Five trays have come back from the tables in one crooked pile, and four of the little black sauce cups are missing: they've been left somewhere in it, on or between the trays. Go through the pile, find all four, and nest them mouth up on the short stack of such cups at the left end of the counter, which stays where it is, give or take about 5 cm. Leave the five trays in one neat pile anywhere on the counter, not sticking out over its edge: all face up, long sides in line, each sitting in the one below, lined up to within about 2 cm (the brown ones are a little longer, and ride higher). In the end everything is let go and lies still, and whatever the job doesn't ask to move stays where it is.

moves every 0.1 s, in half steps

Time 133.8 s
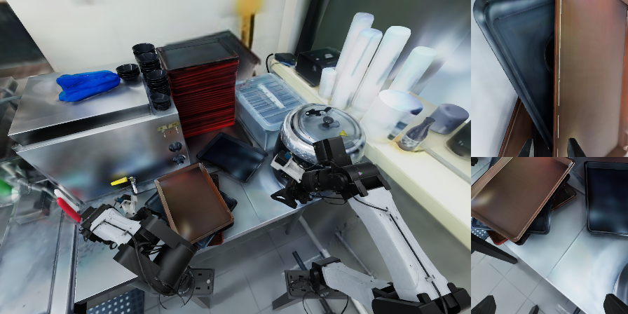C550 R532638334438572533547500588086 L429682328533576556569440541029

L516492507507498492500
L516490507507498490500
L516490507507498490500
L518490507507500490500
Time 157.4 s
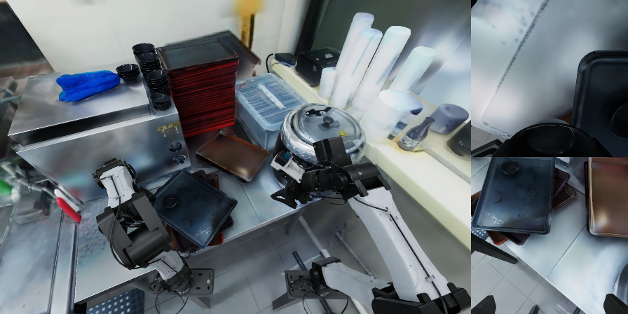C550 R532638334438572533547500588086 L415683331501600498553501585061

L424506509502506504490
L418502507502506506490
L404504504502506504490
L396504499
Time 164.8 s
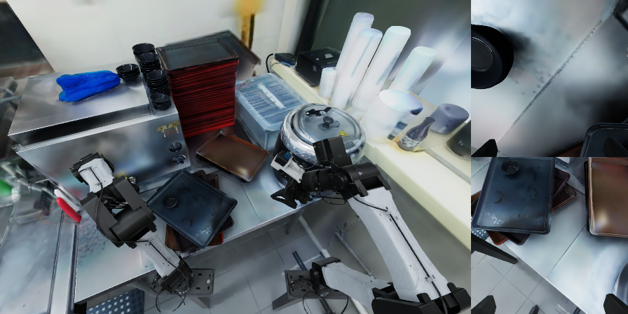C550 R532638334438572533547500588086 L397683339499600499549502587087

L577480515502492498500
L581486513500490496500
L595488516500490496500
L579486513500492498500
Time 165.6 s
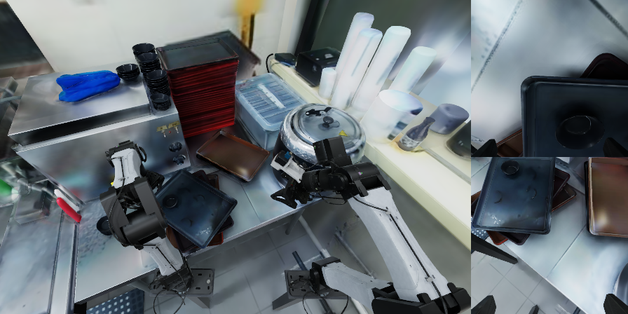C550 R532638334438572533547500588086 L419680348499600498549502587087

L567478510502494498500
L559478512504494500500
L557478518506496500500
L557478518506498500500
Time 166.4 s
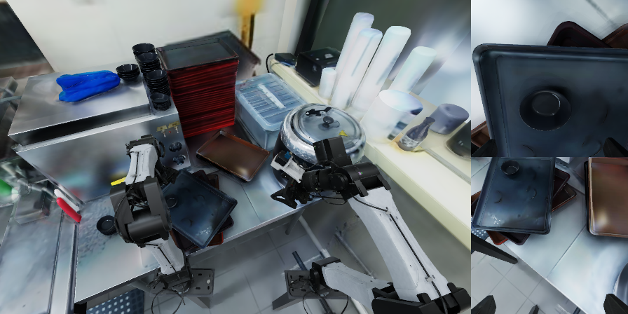C550 R532638334438572533547500588086 L430680353498600499549501587087

L515510491
L515512491500500498500
L513514489
L513514489500502498500
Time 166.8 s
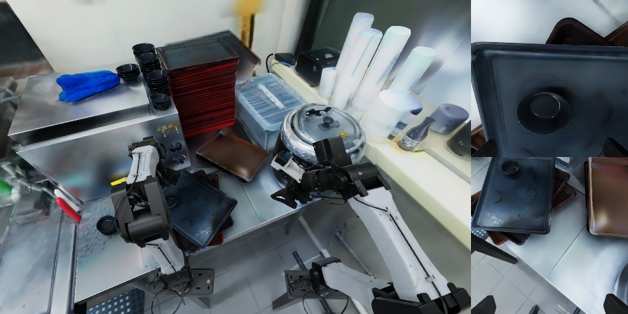C550 R532638334438572533547500588086 L430682353498600499549502587087

L513512489
L513506491
L514502493
L514500493
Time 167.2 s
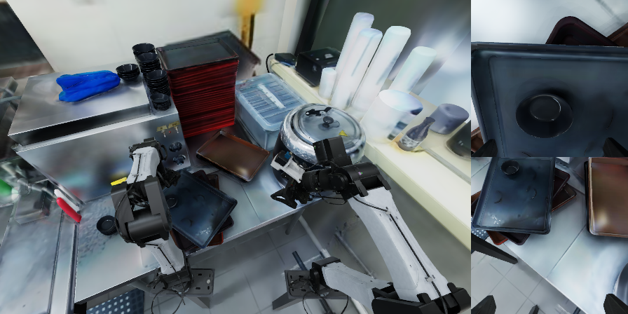C550 R532638334438572533547500588086 L431683353498600499550502587087

L513500491
L511500489
L511500489
L511500489
L511500489
L511500489
L511498491
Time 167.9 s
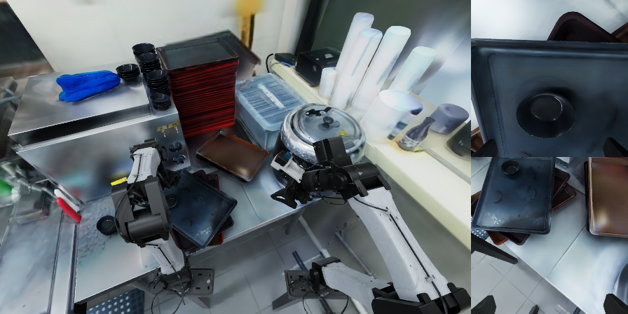C550 R532638334438572533547500588086 L431684352499600498550502587087

L508494495
L504492500
L502494500
L504496500
L502496498
L502496498
L502496498
L502496498
L502496498
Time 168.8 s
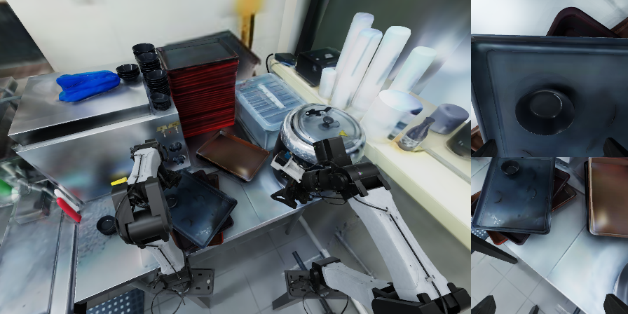C550 R532638334438572533547500588086 L432684352499600498550502586087

L502496500
hold
hold
hold
L500522496
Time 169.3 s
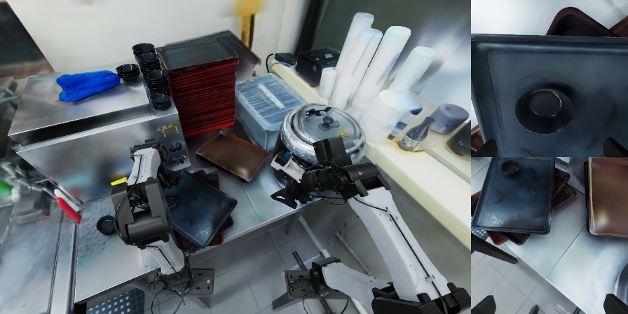C550 R532638334438572533547500588086 L432683352499600499550501586087

L499546490
L499562490
L496562498
L493546510506498502500
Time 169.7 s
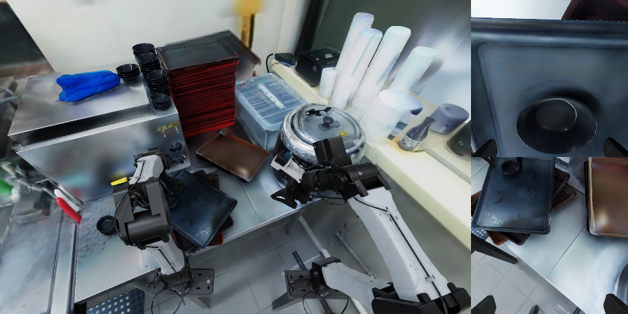C550 R532638334438572533547500588086 L433692348500600497550503586087

L491538515506498502500
L491526515
L493522510
L494518506500498500486
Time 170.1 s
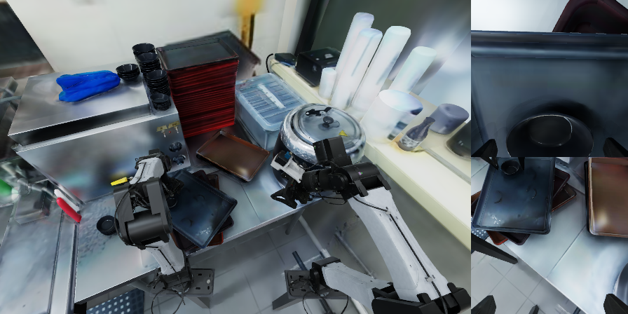C550 R532638334438572533547500588086 L433694350499600500550500586084

L496518502498498500486
L496516498496498500492
L496516498
L496514498
L496514498
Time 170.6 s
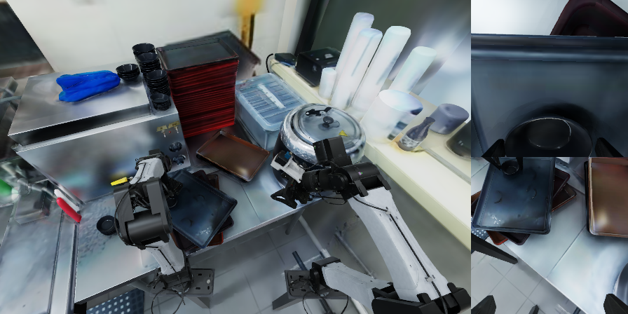C550 R532638334438572533547500588086 L432694351499600501550500586074

L496514498496498498476
L496514498496498498476
L496514498496498498487
L496514498496498498489
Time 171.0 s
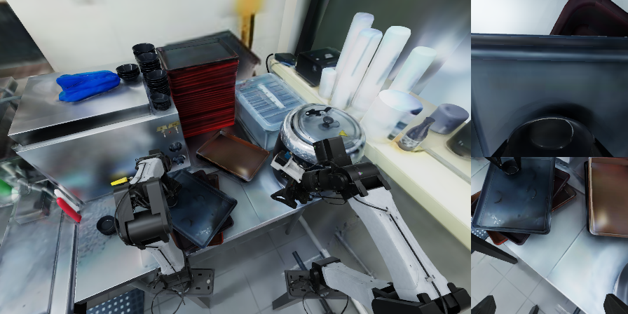C550 R532638334438572533547500588086 L432694351499600501550500586062

L496514498496500500489
L498514498496500500489
L497490486492502499490
L496464474486506497490
L468444468488508497490
L438428470494510498490
L416442465498510500490
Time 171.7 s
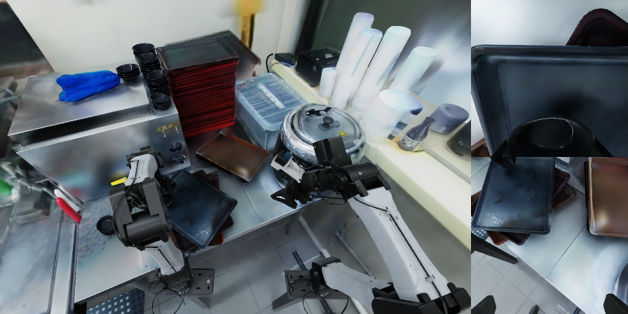C550 R532638334438572533547500588086 L427688348500600498551502586062

L415458461500512500490
L423474463500514500490
L424476467500512500490
L418476471502510502490
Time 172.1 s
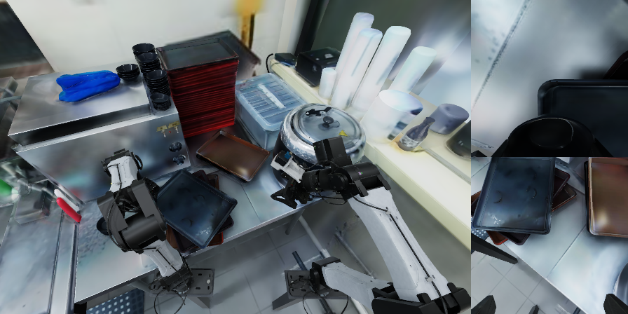C550 R532638334438572533547500588086 L413684342500600499552501586062

L418478473500510502490
L418492471498510500490
L420504469496510498490
L422512467496508498490
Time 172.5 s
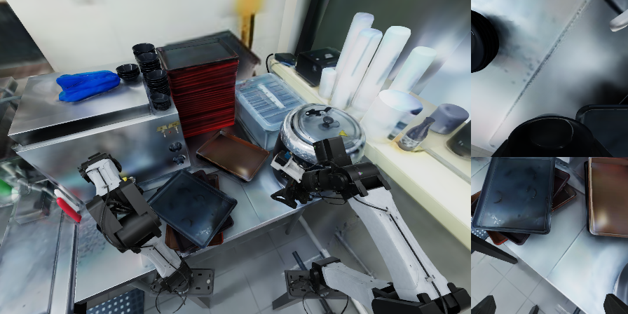C550 R532638334438572533547500588086 L400682337499600500552500586062

L420508465496508498490
L416502467496508498490
L418500469496506498490
L424500473498506498490
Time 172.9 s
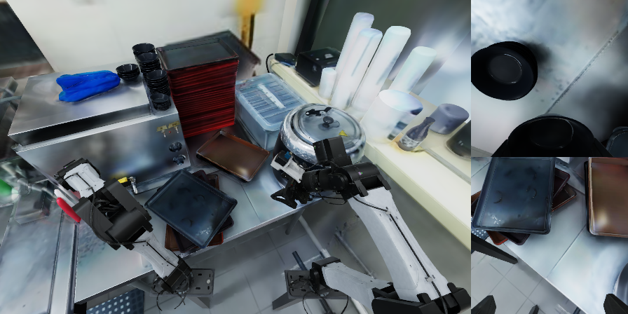C550 R532638334438572533547500588086 L387683332499600500551500586062

L436502476498506498490
L445500480498504498490
L453502485
L461502486498504500490
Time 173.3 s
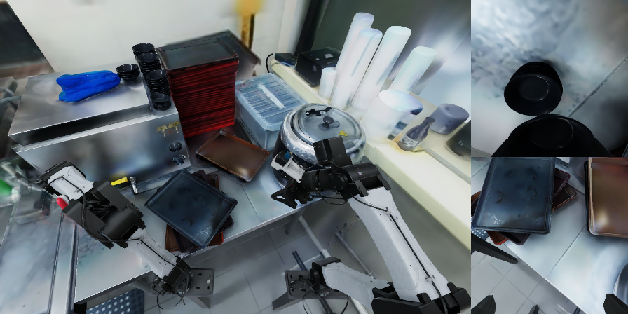C550 R532638334438572533547500588086 L378682330499600501551500586062

L473510488496502498490
L481516489
L484522493
L484522493498500498490
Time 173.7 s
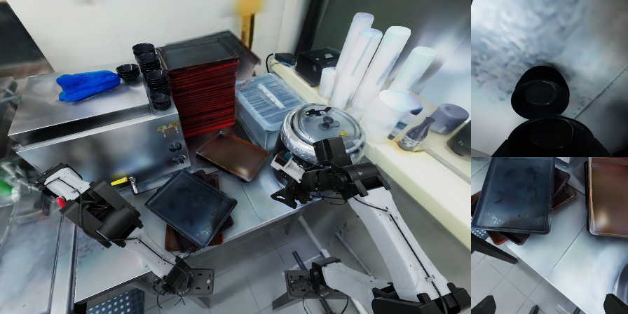C550 R532638334438572533547500588086 L377683329500600500551500586062

L482524493
L480526493498498500490
L484526495
L490524495
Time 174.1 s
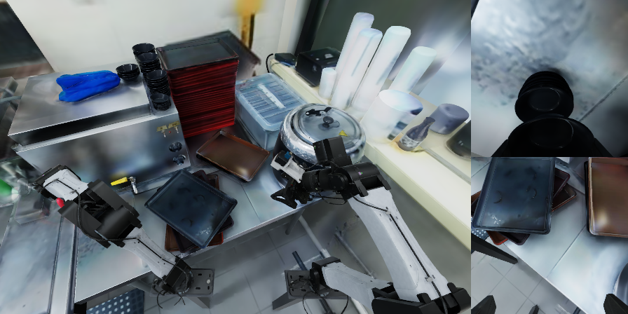C550 R532638334438572533547500588086 L375685328499600501551500586062

L492520495
L494518494
L494516494
L494516494
L494516492
L494516494
L494516494
L494516494
L494516494
L494516492
L494514494
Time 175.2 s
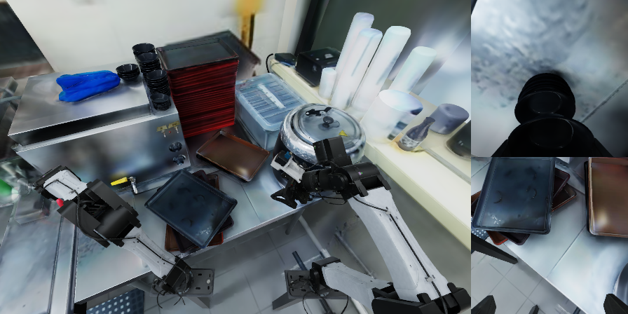C550 R532638334438572533547500588086 L375686328500600500550500586062

L496510494
L496506496
L498504496
L498504496
L498504496
L498504496
L498504496
L498504496
L498504498
L498504498
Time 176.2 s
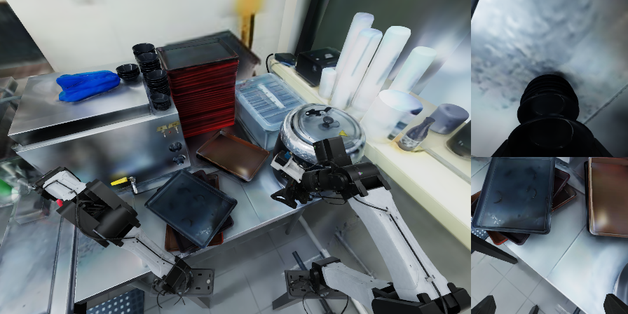C550 R532638334438572533547500588086 L374687328500600499550501586062

hold
hold
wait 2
L484508503
L470514506502500502490
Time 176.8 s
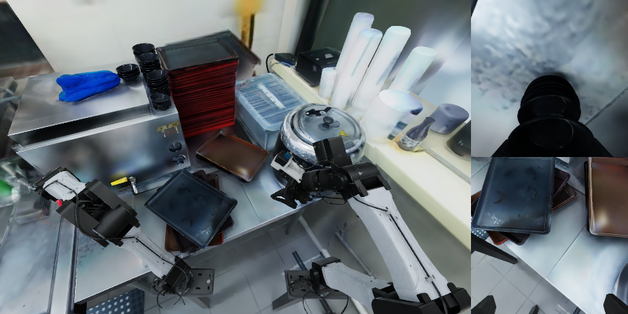C550 R532638334438572533547500588086 L374688327501600499551501586062

L463518510
L459514515502500506490
L467508516504500506490
L475504514504500506490
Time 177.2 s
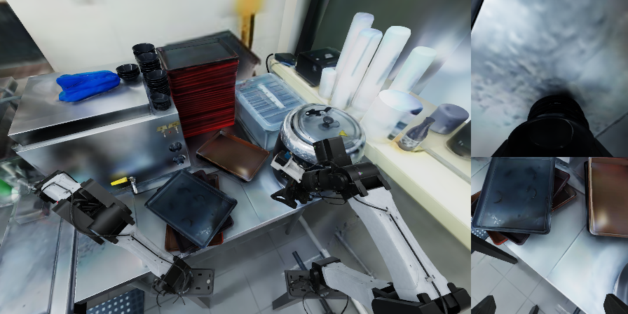C550 R532638334438572533547500588086 L370692328501600498550501586062

L485502509504500506490
L487500509502500506490
L490500507
L494500506
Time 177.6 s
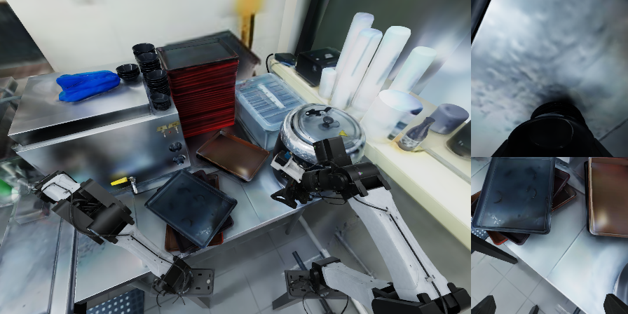C550 R532638334438572533547500588086 L368693328499600499550501586062

L504492502500500500490
L514484499
L526474494
L536466492
L539466487
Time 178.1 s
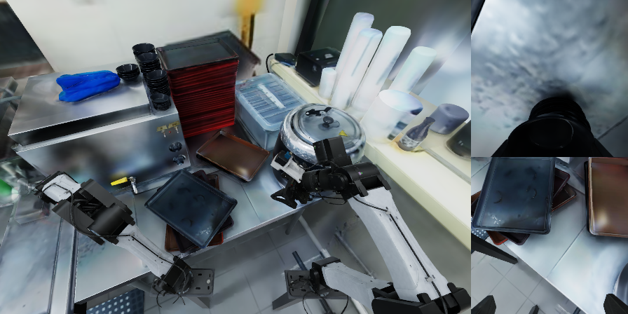C550 R532638334438572533547500588086 L370693327500600499550501586062

L533464490
L524466496
L516468501
L514472501
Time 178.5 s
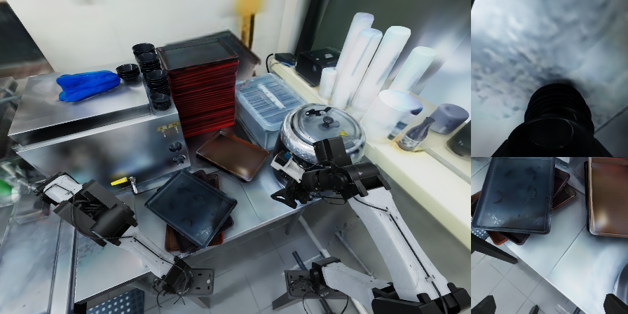C550 R532638334438572533547500588086 L373692326501600498550501586062

L512472503
L510472503
L508470503
L508470505
L508470505
L508470505
L508470503
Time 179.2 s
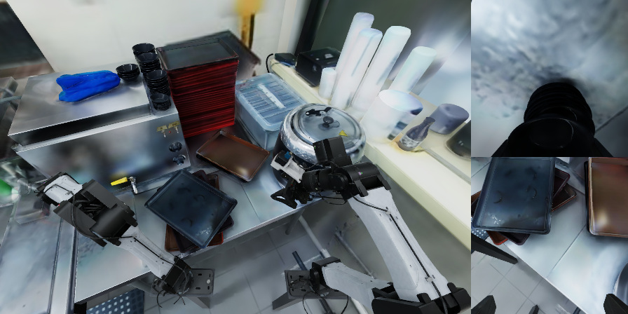C550 R532638334438572533547500588086 L373692326501600498550501586062

L508470505
L508474503
L508480501
L508482501
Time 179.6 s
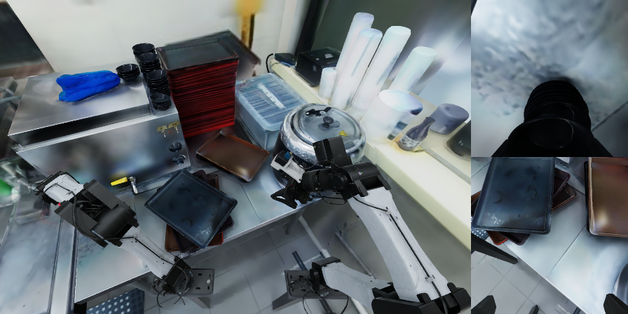C550 R532638334438572533547500588086 L373691326500600499550501586062

L508484501
L508484501
L508484501
L508484501
L508484501
L508484501
L506484502
L504490502
L502496500
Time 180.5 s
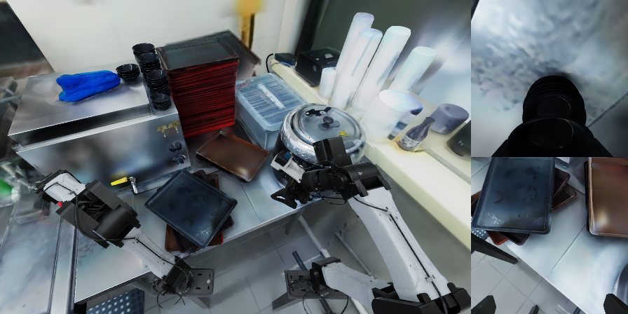C550 R532638334438572533547500588086 L374688326499600499550501586062

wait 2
L502514504
L505528508502500502490
L505536510
L497536512
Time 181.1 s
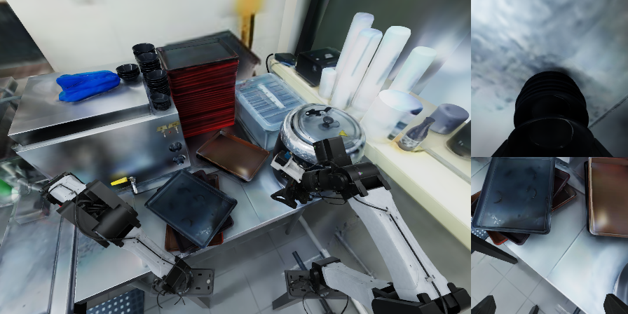C550 R532638334438572533547500588086 L377693326502600498550501586062

L487524513504500506490
L485520511504500506490
L487516509502500504509
L490516507
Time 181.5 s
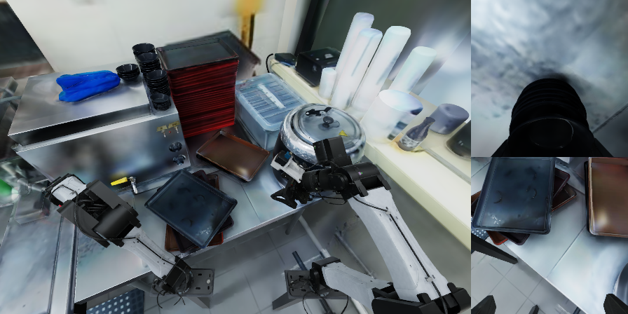C550 R532638334438572533547500588086 L376694327500600499550501586062

L490514507502500502516
L492514506502500500516
L494514506500500500510
L494512504
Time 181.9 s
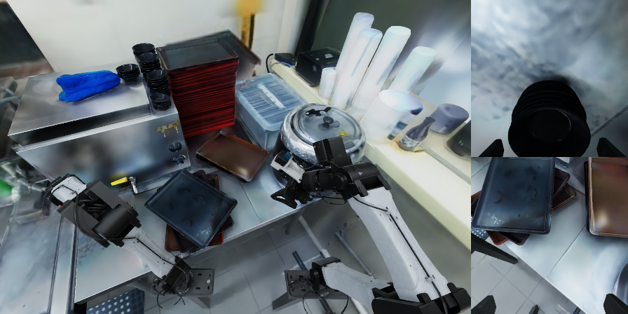C550 R532638334438572533547500588086 L376694327499600499550501586077

L494512504
L494512504
L494500504500500500510
L494488504500500500510
L494464504500500500506
L492442505
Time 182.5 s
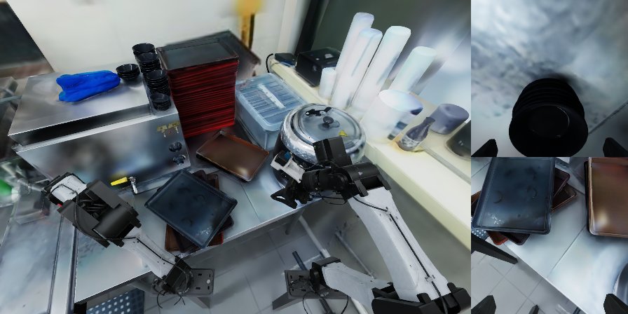C550 R532638334438572533547500588086 L376693327500600499550501586087

L522440507514502495500
L557446506525504488500
L564462504525504486500
L574476501527506484500
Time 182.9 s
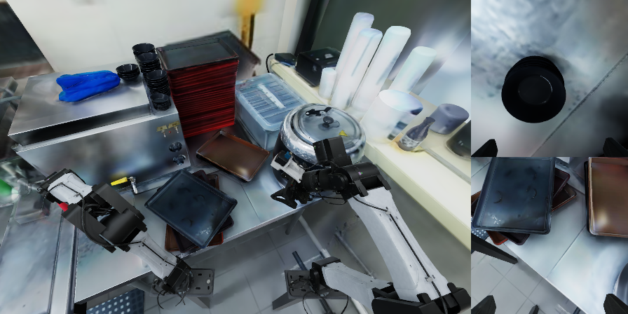C550 R532638334438572533547500588086 L382684328501600507551493586087

L578494499529506482500
L590506494533506480500
L558500500529504488500
L552490505529504490481
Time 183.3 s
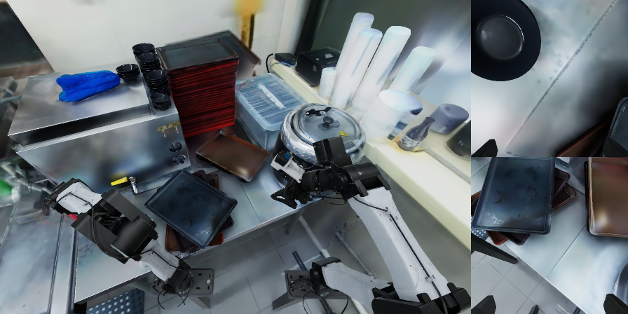C550 R532638334438572533547500588086 L395685325511598517550480584083

L554486505531506490482
L576486495531506486490
L562486498527506488500
L564486500529506488485
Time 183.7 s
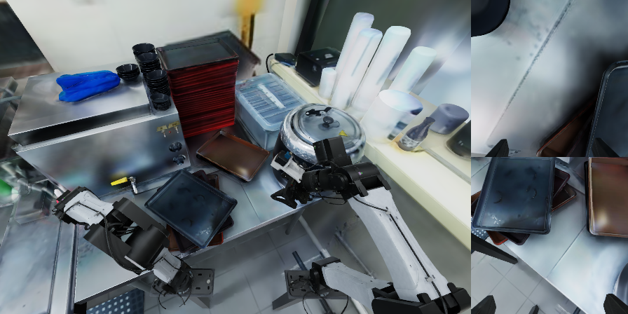C550 R532638334438572533547500588086 L405684323516595526550470581069

L572490499529506486485
L588494494531506482491
L568490500527506486500
L570488500529506486484
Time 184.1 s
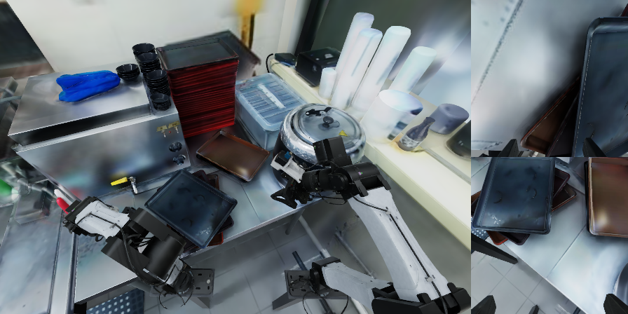C550 R532638334438572533547500588086 L416683320521591535549459577054

L574488495529506484485
L589486488531506480492
L572482493527506484500
L568486498527502484491
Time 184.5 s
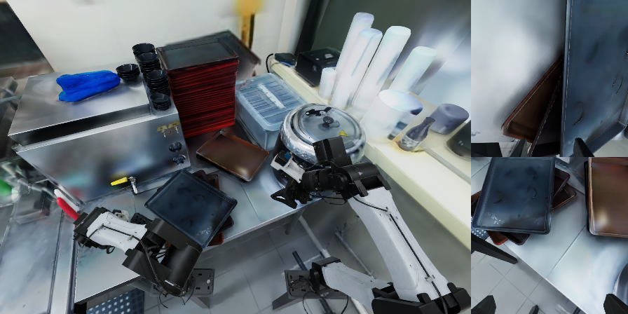C550 R532638334438572533547500588086 L428682317527585545547447571037

L562490500527500486491
L560492498527498486495
L546490501523498488500
L533496510517500491500
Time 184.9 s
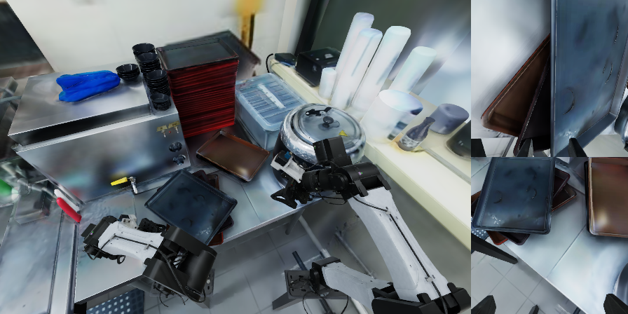C550 R532638334438572533547500588086 L436683316529580552543440568030

L525504514512502493500
L521508517510502493500
L515508517508500495500
L509508517508500497500
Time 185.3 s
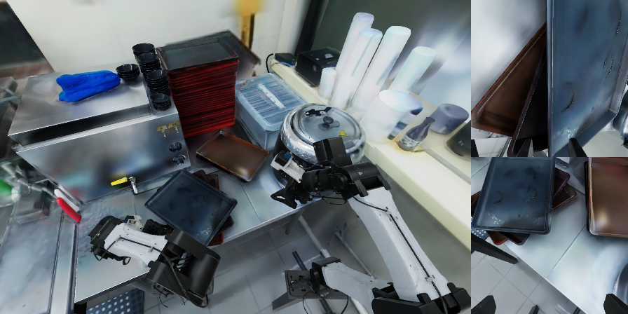C550 R532638334438572533547500588086 L439685316532579552543439567030

L507508518508498497500
L505508520508498497500
L503506518508498497500
L501500516508498497500
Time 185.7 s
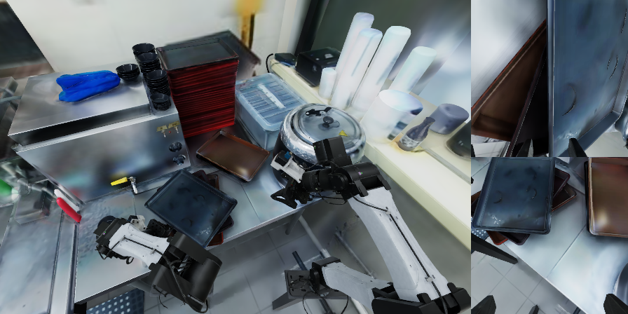C550 R532638334438572533547500588086 L441687317532580551543440567030

L499496514510498497500
L499494512510498497500
L501494512510500497500
L501494512508500497500
L501494512508500497500
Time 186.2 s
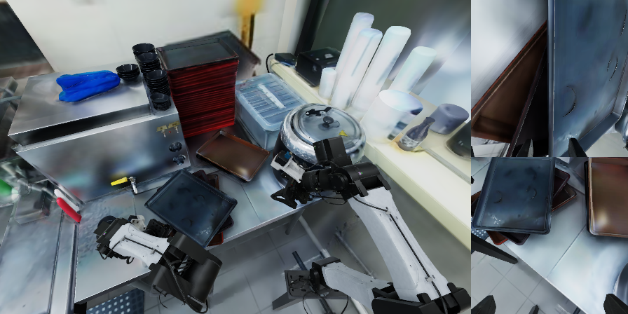C550 R532638334438572533547500588086 L440687317531580552543439567030

L501494512508500497500
L499494510508500497500
L499494510508500497500
L501496510508500497500
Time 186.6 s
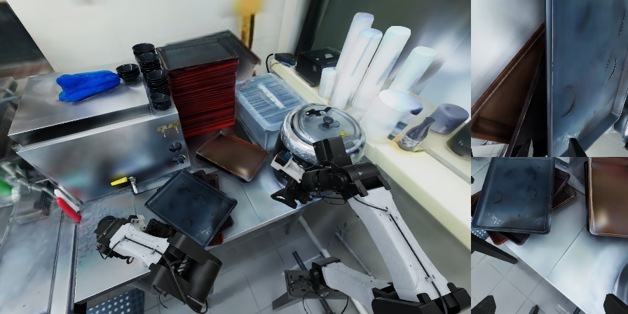C550 R532638334438572533547500588086 L440687317532579552543439567030

L501496508508500497500
L501496508508500497500
L501496508506500498500
L501496508506500498500
L500498506506500498500
L500498506506500498500
L500498506506500498500
L500496506506500498500
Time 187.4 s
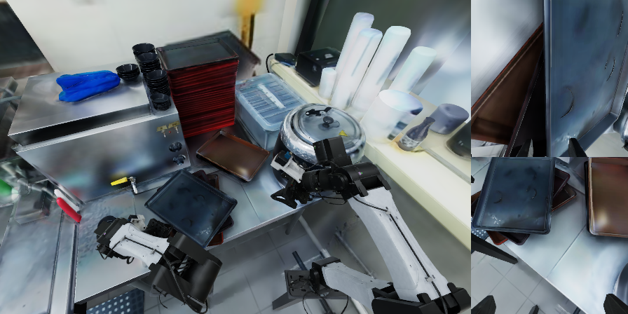C550 R532638334438572533547500588086 L440687318532579553543439566030

L500496506506500498500
L500498506
L500498506
L500498504
L500498504
L500498504
L500498504
L507514514506500498500
